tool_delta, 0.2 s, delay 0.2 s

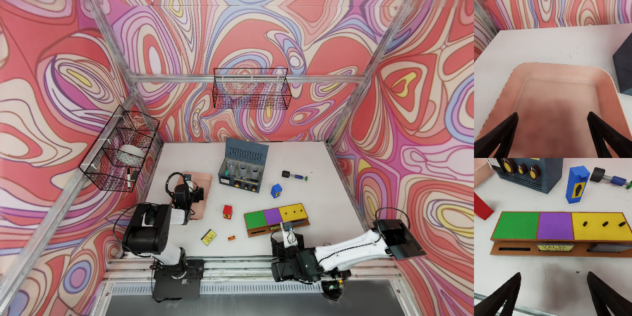R 193 818 228, -16 64 75, 98 1 21, 87. L -240 836 482, -4 52 85, 100 5 2, 91. Camera 886, 0 77 64, 100 0 0

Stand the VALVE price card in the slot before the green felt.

R508499509498509502499 L500500500
